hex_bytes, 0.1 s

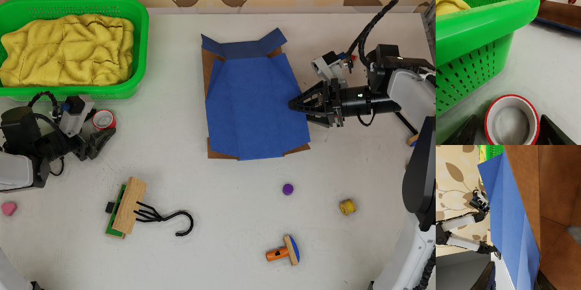R 153 715 389, -94 34 6, 34 94 7, 36. L -276 821 412, 64 40 65, 72 -1 -70, 70. Camera 834, -1 92 40, 100 1 0

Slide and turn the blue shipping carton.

80080080080A7FC80AA27800800800800800800450
